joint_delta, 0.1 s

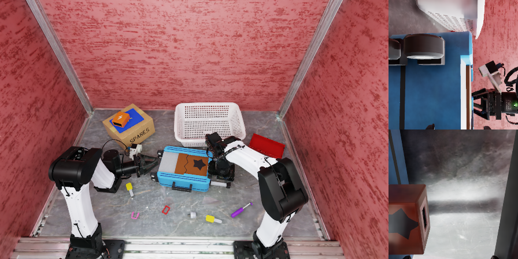R joints 28 99 68 -59 -1 36, 268 -163 69, 0 1 -100, -14 -99 -1, 55. L joints -4 117 29 72 63 -73, 341 125 82, 36 -92 -12, -2 -14 99, 33. Camera -135 -45 882, 64 -1 -77, 1 -100 1

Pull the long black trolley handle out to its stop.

R488487490502503492522 L500500500500500500499
